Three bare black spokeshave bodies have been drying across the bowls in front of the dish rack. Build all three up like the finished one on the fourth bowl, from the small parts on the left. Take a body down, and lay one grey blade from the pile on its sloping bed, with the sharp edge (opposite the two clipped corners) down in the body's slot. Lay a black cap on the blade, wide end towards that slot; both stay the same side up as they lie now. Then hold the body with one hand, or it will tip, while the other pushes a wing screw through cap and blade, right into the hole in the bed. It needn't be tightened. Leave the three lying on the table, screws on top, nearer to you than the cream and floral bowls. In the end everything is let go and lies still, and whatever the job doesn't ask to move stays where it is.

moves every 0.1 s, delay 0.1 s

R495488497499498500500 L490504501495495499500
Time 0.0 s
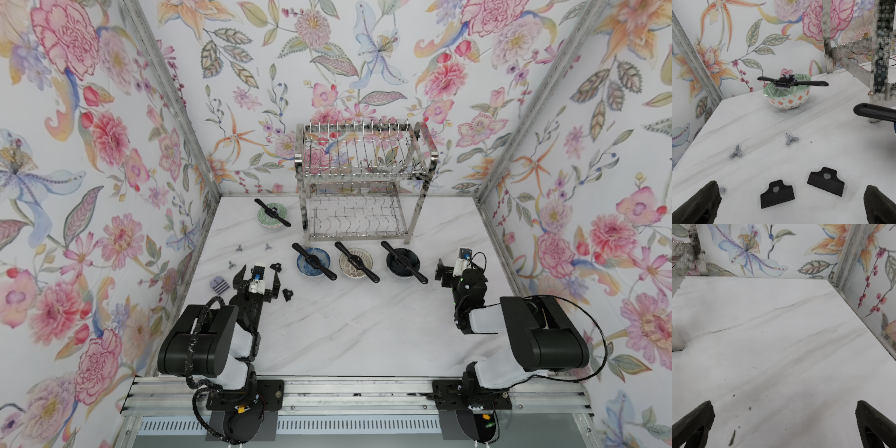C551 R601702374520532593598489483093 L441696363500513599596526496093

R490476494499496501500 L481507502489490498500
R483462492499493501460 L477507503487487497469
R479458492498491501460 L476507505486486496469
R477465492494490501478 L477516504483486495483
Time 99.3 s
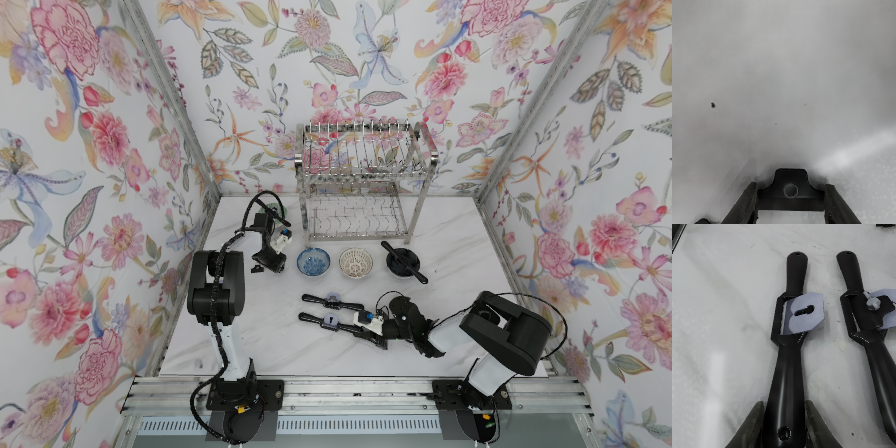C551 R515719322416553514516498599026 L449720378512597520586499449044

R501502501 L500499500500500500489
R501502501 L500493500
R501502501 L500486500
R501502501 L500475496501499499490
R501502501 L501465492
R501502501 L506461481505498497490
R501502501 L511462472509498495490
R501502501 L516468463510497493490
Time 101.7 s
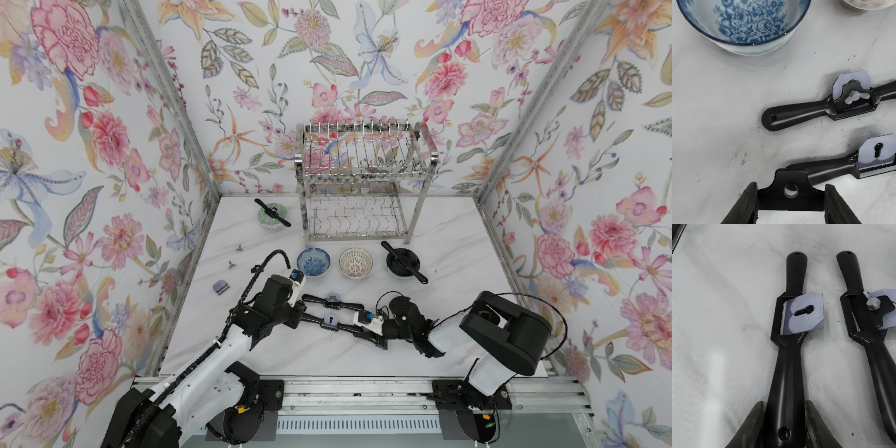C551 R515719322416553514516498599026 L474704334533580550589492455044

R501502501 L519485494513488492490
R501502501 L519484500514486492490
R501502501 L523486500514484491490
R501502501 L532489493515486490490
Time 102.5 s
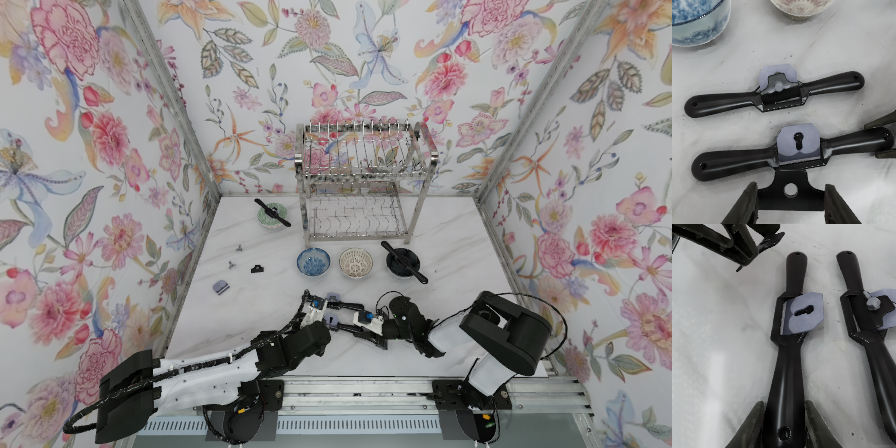C551 R515719322416553514516498599026 L491706322534569563591492460044

R501502501 L518492507510491491490
R501502501 L512491511510491491490
R501502501 L507493513509492492490
R501502501 L505497512508494494490
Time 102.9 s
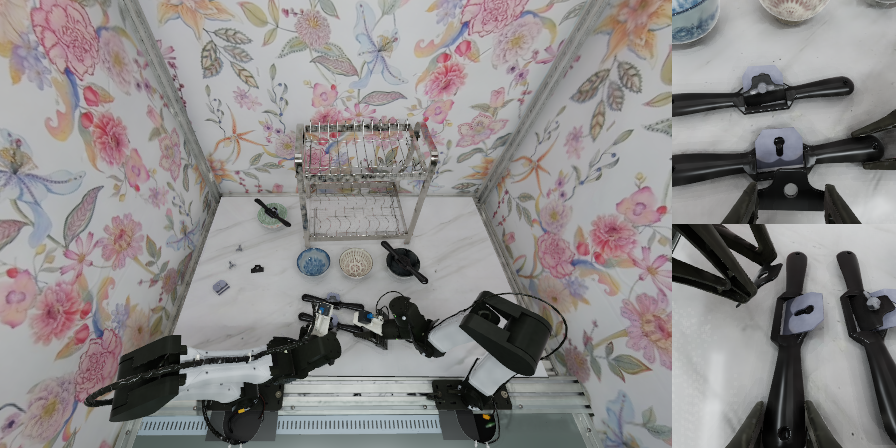C551 R515719322416553514516498599026 L496709321534565568592491463044

R501502501 L504497510507495495490
R501502501 L505495510506496495490
R501502501 L505495510506496495490
R501502501 L504496510505496496490
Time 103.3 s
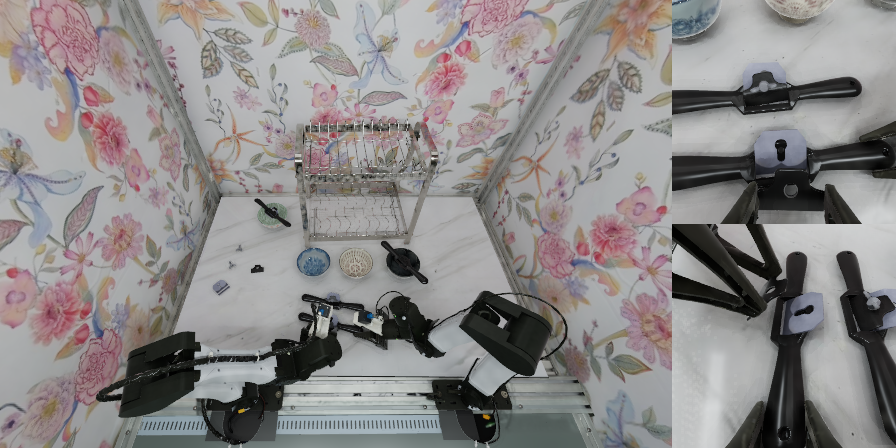C551 R515719322416553514516498599026 L496712322534563570593490465044

R501502501 L503497510505497496490
R501502501 L503494509505497496490
R501502501 L503492508505497496490
R501502501 L503490508504497497490
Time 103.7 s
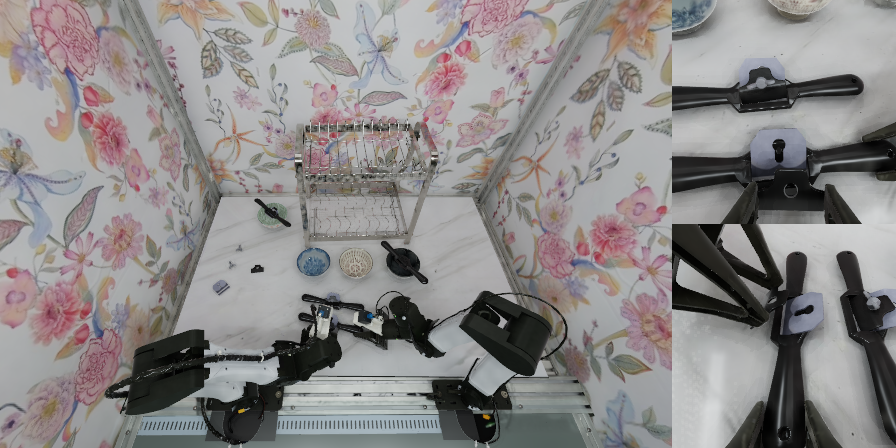C551 R515719322416553514516498599026 L497714322534562570593489465044

R501502501 L502490508504497498490
R501502501 L502491508504497498490
R501502501 L502491508504497498490
R501502501 L501491507504497499490
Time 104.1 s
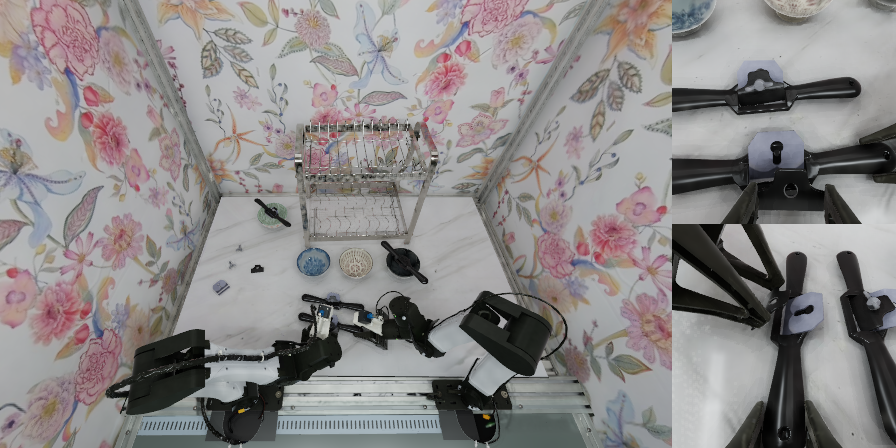C551 R515719322416553514516498599026 L497714323535561571593488465044

R501502501 L501492506503498499490
R501502501 L502494504
R501502501 L503494503
R501502501 L504495502
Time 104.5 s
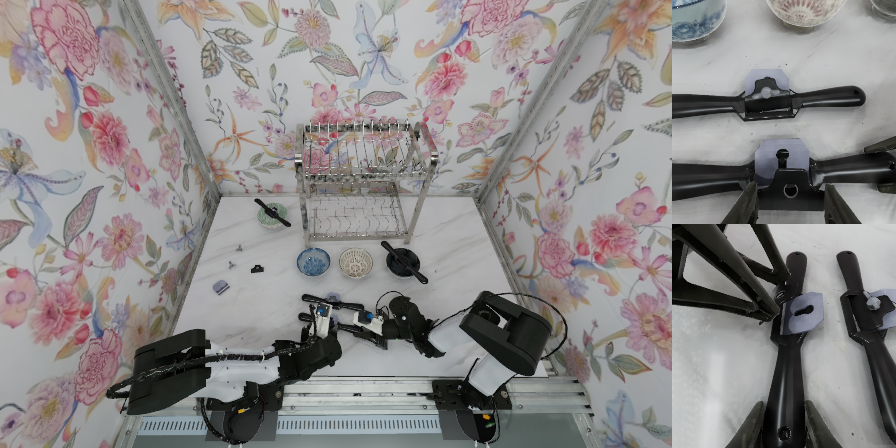C551 R515719322416553514516498599026 L497713324533560573594488467044

R501502501 L503496501
R501502501 L502498500
R501502501
R501502501
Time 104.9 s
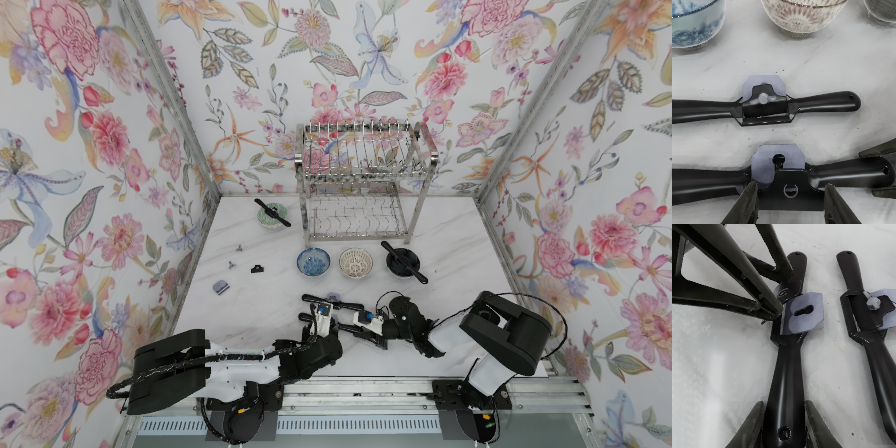C551 R515719322416553514516498599026 L497712324534559573593488467044

R501502501 L503504505499501501490
R501502501 L506507509497501502490
R501502501 L507508509497501502490
R501502501 L507509502497503500490
R501502501 L506510497497504499490
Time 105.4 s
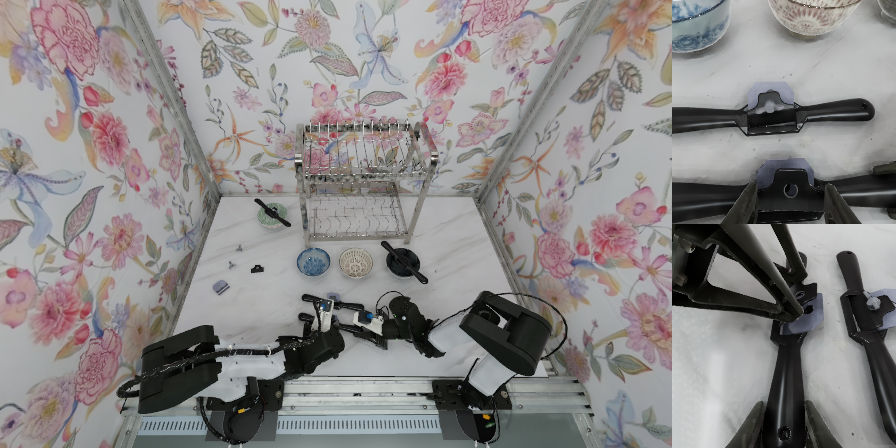C551 R515719322416553514516498599026 L498713328530560574595491469044

R501502501 L504511496497504499490
R501502501 L500513496497503500490
R501502501 L497513496497503500490
R501502501 L494513495497502501490
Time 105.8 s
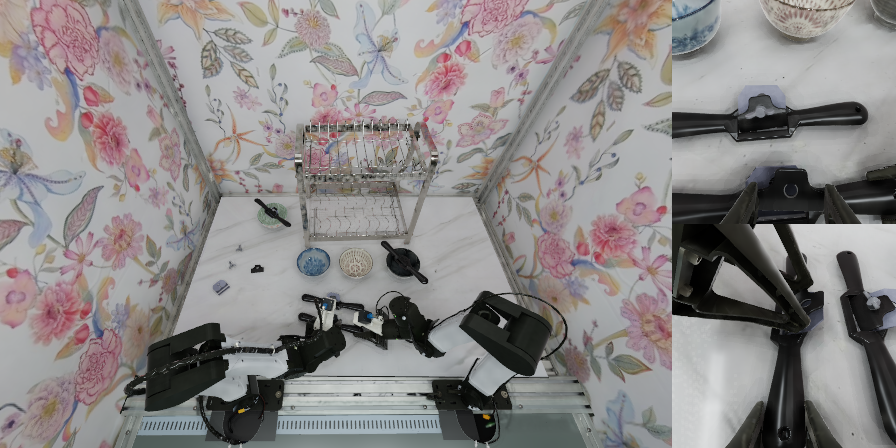C551 R515719322416553514516498599026 L499713328533559574594489468044

R501502501 L492513495497502501490
R501502501 L491513494497503502490
R501502501 L490512495497503502490
R501502501 L490511495497503501490
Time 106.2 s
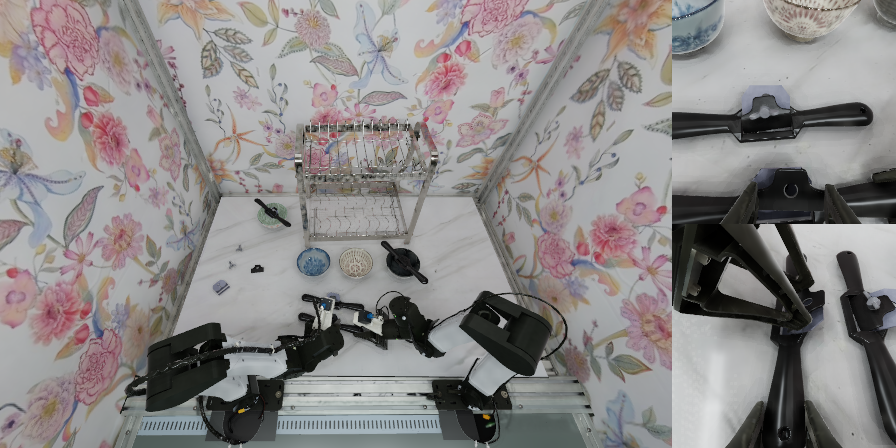C551 R515719322416553514516498599026 L498714329532559574594489468044

R501502501 L493508494497503500490
R501502501 L496507494497503500490
R501502501 L497507493497503500490
R501502501 L497508493497502501490
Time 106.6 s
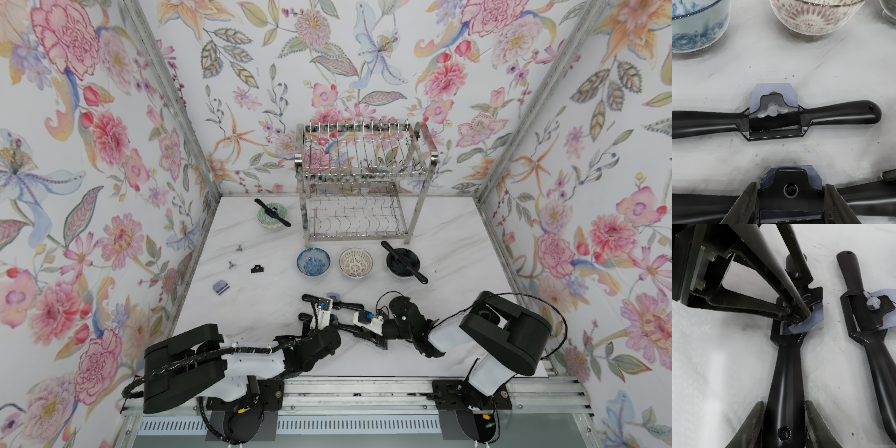C551 R515719322416553514516498599026 L497714329532559574594489468044

R501502501 L497508493497502501490
R501502501 L497508494497502501490
R501502501 L497508494497502501490
R501502501 L497506495497502500490
R501502501 L497506496
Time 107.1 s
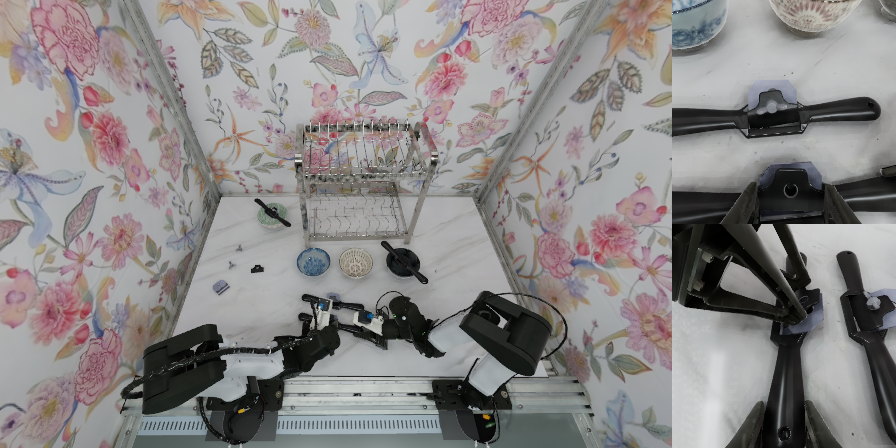C551 R515719322416553514516498599026 L497715328533560573594488467044

R501502501 L497506497
R501502501 L497505498
R501502501 L497503500
R501502501 L497501501
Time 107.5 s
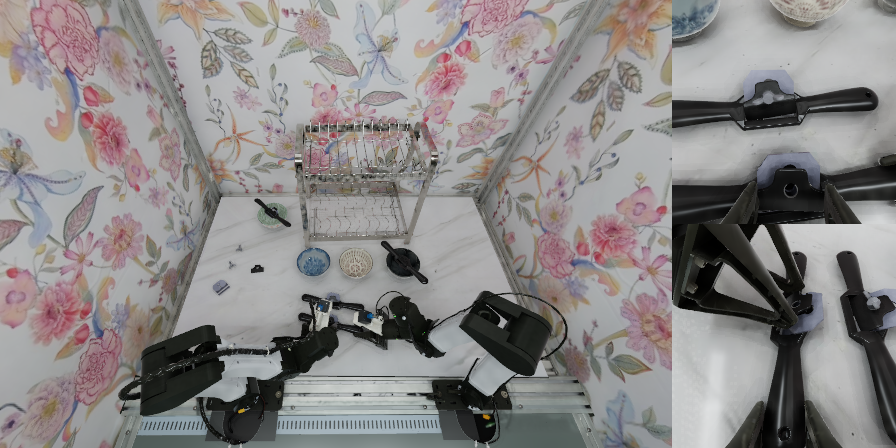C551 R515719322416553514516498599026 L497716327535561571593487465044

R501502501 L497501501
R501502501 L497501501
R501502501 L498501501
R501502501 L498501501
R501502501 L498501501
R501502501 L498501501
R501502501 L498501501
R501502501 L498501501
R501502501 L498501501
R501502501 L498501501
R501502501 L498501501
R501502501 L498500501
R501502501 L498500501
R501502501 L498500501
R501502501 L499500500500500501514
R501502501 L500500499500500500512
R501502501 L501500499500500500508
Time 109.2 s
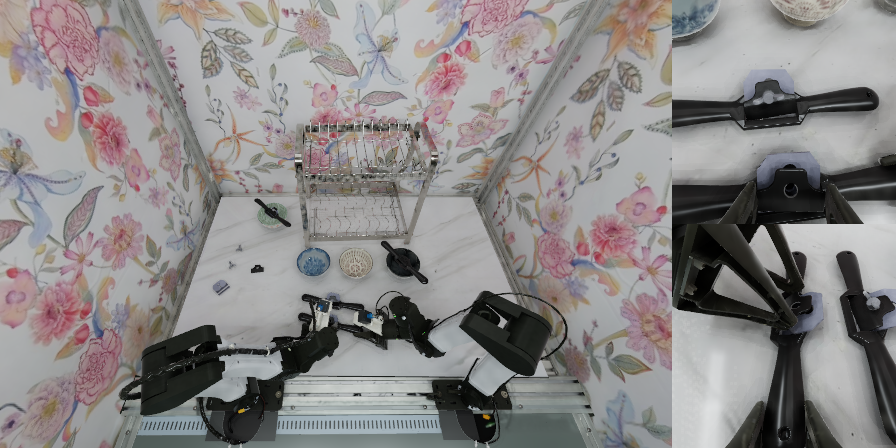C551 R515719322416553514516498599026 L496716327534561571593488466050

R501502501 L502501498
R501502501 L504494495498502499500
R501502501 L505487493498503498500
R501502501 L495477492498501498500
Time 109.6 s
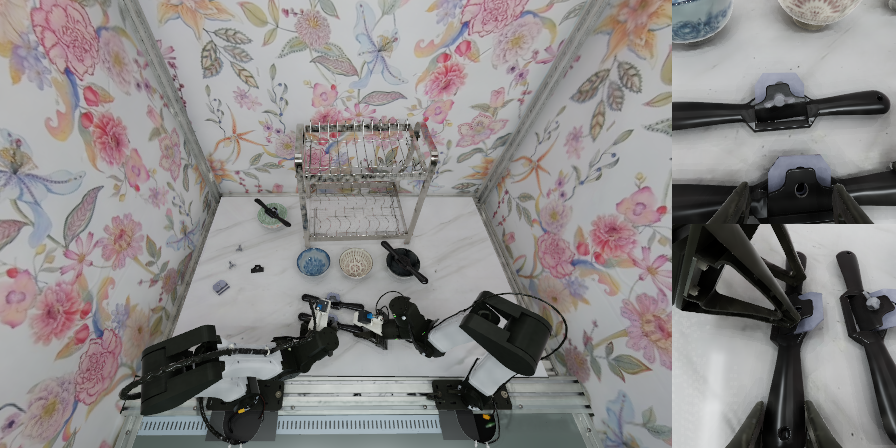C551 R515719322416553514516498599026 L495716328531561573594491467054

R501502500 L489468493498498497500
R501502500 L482469504499495496486
R501502501 L476477513498493497486
R501502501 L469489518497492499492
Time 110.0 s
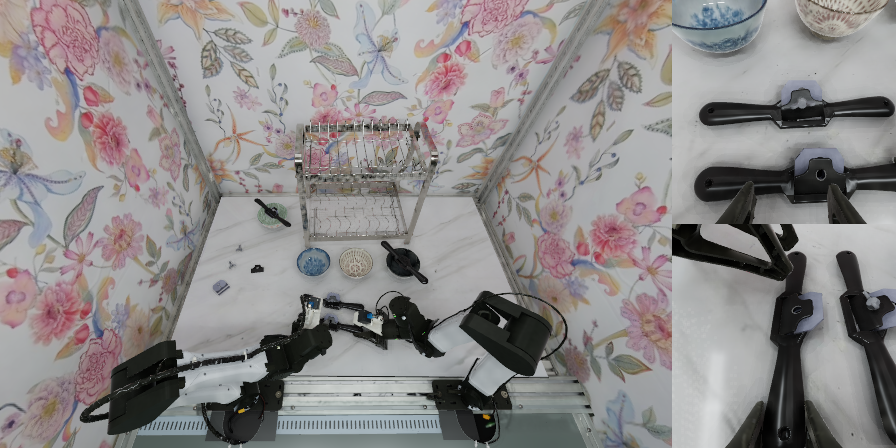C551 R515719322416553514516498599026 L487709328526562574596491474044

R501502501 L483492511497497498500
R501502501 L488493511498499497500
R501502501 L488495514498499496500
R501502501 L481494520498497496500
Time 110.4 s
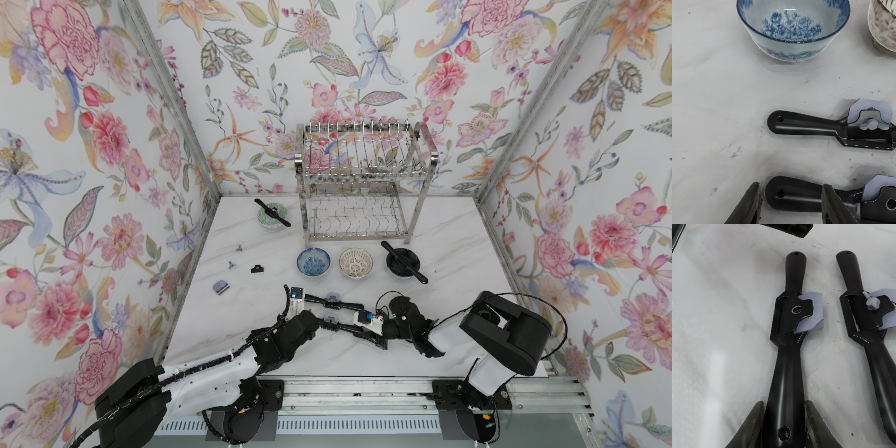C551 R515719322416553514516498599026 L475709334512565575599495489041

R501502501 L491493515499500495500
R501502501 L493493515500501495500
R501502500 L491493519500500495500
R501502500 L484492525501496495500
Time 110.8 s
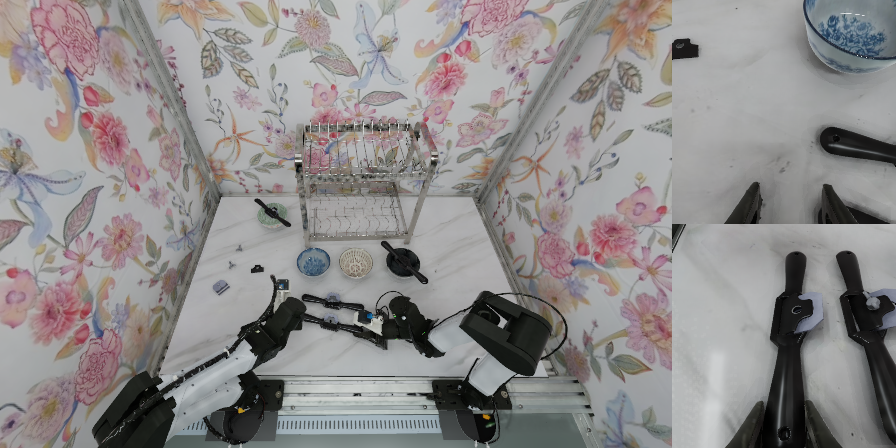C551 R515719322416553514516498599026 L464710339501568573600497501041

R501502501 L494491522502499494500
R501502501 L498486526504500493500
R501502501 L496482532506499493500
R501502500 L488479539507495493500
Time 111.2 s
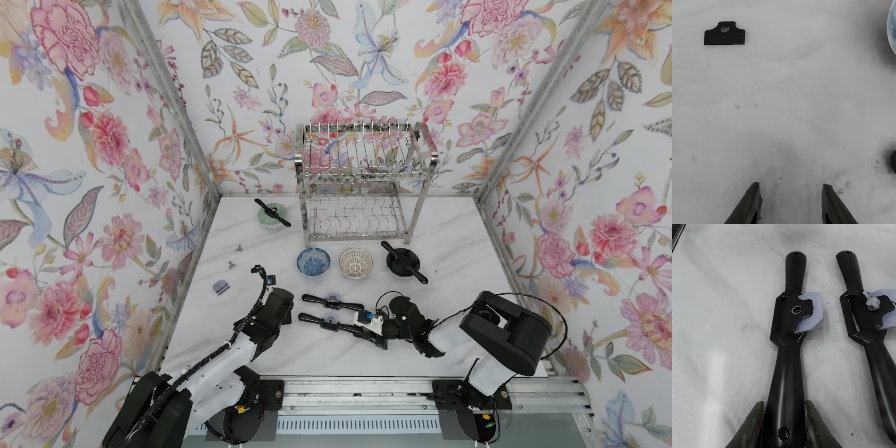C551 R515719322416553514516498599026 L452714342489573567599501514041

R501502501 L497478536508499493500
R501502501 L497478537509499493500
R501502501 L493479539509498494500
R501502501 L485480543508494494500
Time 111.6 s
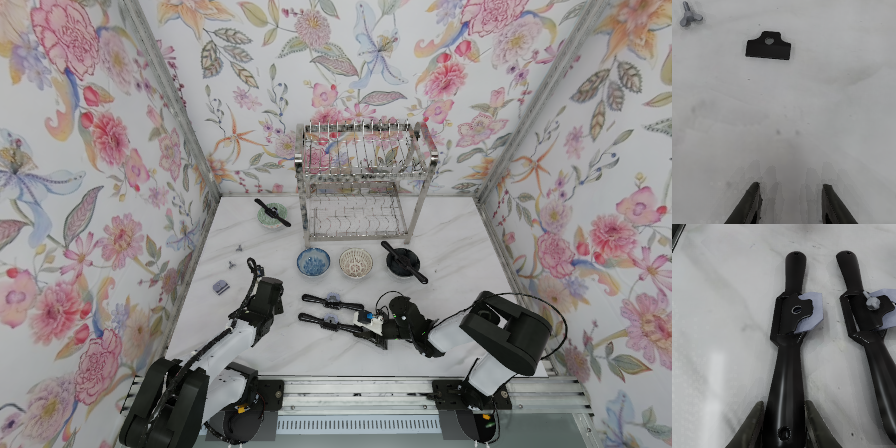C551 R515719322416553514516498599026 L442715348479576562596503528041

R501502501 L493479540509497494500
R501502500 L492478541510498495500
R501502500 L488479542510497495500
R501502501 L480481545509494496500
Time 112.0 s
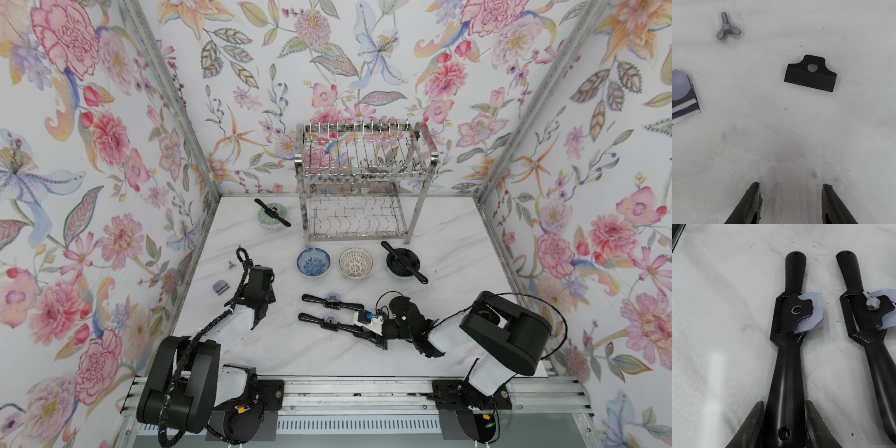C551 R515719322416553514516498599026 L434715353472577558592504538041

R501502501 L488481541510497496500
R501502501 L488481542510498496500
R501502501 L484481543510497497500
R501502500 L477482547509495497500
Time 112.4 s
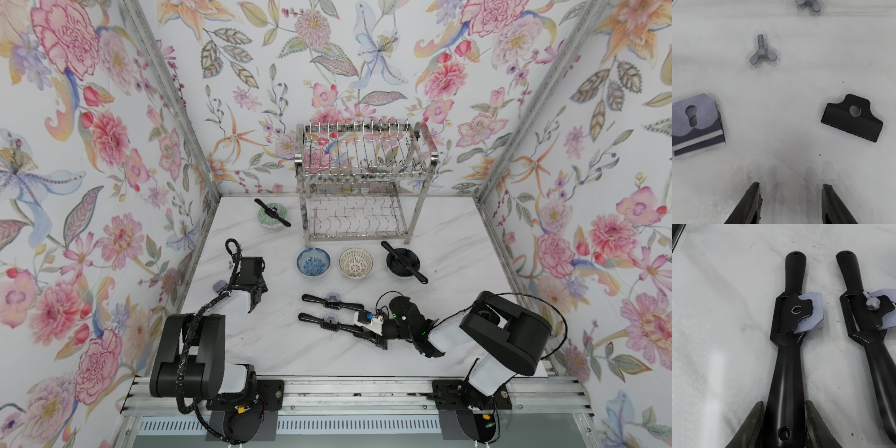C551 R515719322416553514516498599026 L425716360466578552587506549041

R501502501 L485482542509498497500
R501502501 L486482539509499498500
R501502501 L488483536509500498500
R501502501 L487485535508500498500
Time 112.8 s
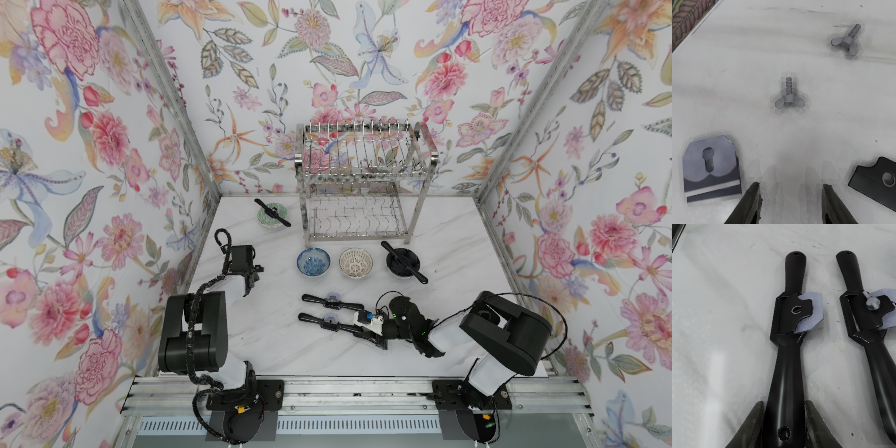C551 R515719322416553514516498599026 L416715367461578548582506557041

R501502501 L489486532508500498500
R501502500 L494486530508502498500
R501502500 L497487527508502498500
R501502501 L498487526508503498500
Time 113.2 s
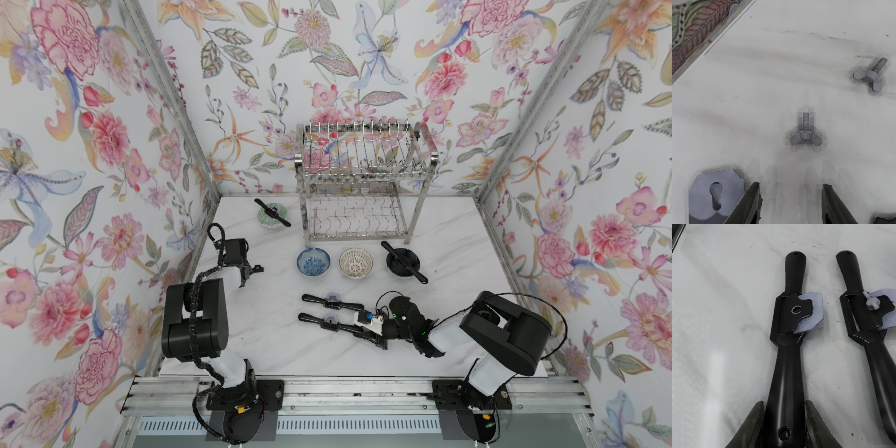C551 R515719322416553514516498599026 L411716371458578546578506562041

R501502501 L499488525508503498500
R501502501 L499487525508503498500
R501502501 L500487526508503498500
R501502500 L500487526508503498500
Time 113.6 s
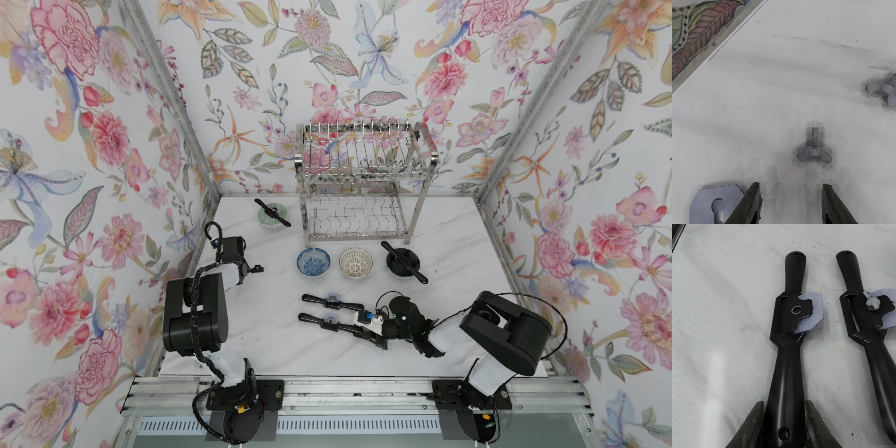C551 R515719322416553514516498599026 L408717373457579544577507564041

R501502501 L501487525508504498500
R501502501 L503487522508504498500
R501502501 L506486521508505498500
R501502501 L507485521509505499500
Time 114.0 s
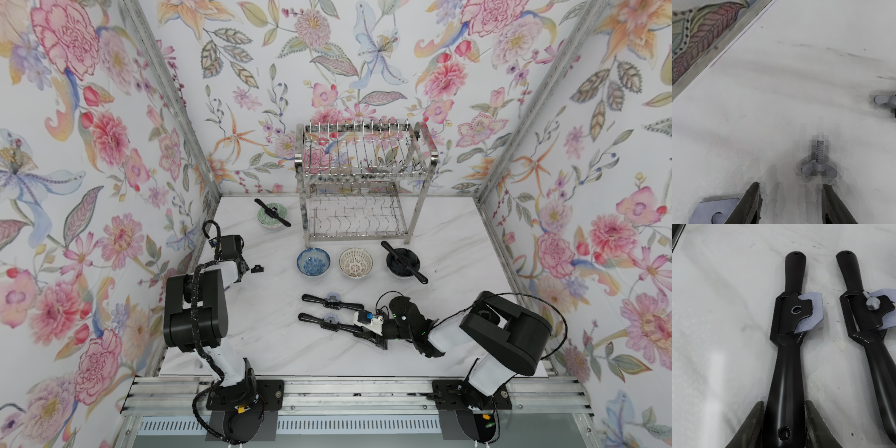C551 R515719322416553514516498599026 L406717373456579543576507565041

R501502500 L507485522509505499500
R501502500 L507485522509505499500
R501502501 L507486521508505498500
R501502501 L505488517507504499500
R501502501 L504493510505503499500
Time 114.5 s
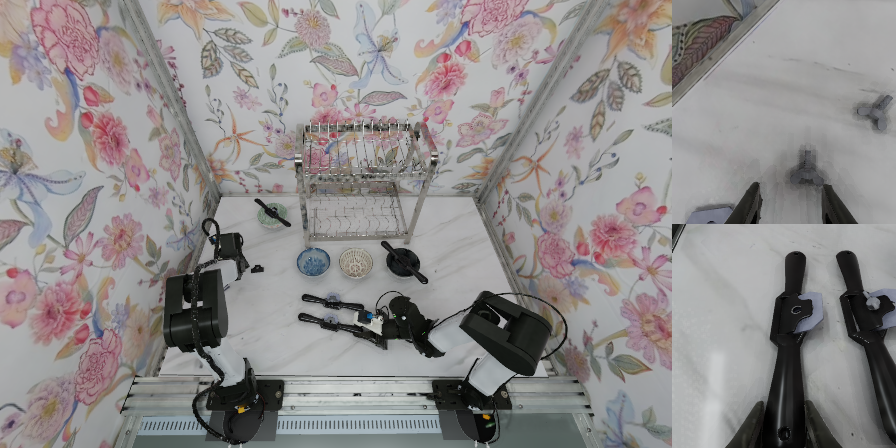C551 R515719322416553514516498599026 L407714377458577548578503563041

R501502501 L503497504
R501502501 L502499501
R501502500
R501502500 L501501498
